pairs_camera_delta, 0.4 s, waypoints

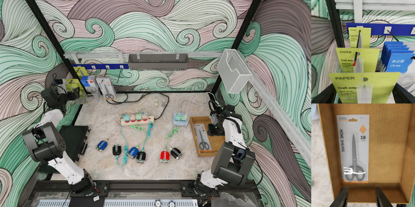R 353 186 829, -2 47 88, 100 -2 3, 41. L -557 -98 885, 0 -64 77, 100 -2 -2, 83. Camera 883, -1 -64 -77

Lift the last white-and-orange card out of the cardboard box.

R: position x=-22 y=+22 z=+49 rotation rx=+22.8 ry=+1.1 rz=-0.7 grip=-1 | L: position x=-11 y=-11 z=+5 rotation rx=+0.9 ry=-0.7 rz=-0.1 grip=-5
